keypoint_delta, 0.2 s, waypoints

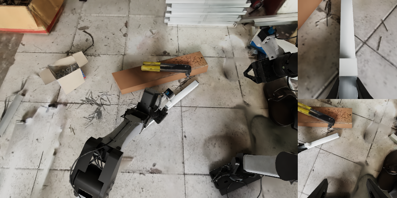R 352 505 344, -17 88 44, 94 2 34, 64. L 71 789 329, 53 73 43, 65 -2 -76, 24. Camera 814, 0 90 43, 100 0 0

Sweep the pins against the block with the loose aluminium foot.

R500500500496500498504500501 L499496499482500521514499484
